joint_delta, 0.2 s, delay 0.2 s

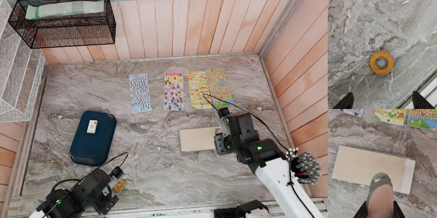R joints 12 65 50 -47 1 1, 266 -249 144, 44 8 -89, 19 -98 0, 30. L joints -47 51 29 -49 0 0, 123 171 67, 22 -24 -95, -73 -68 0, 74. Camera 55 -32 861, 43 -2 -90, -7 -100 -1

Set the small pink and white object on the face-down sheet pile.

R551610401752497490470 L500500499501500500501
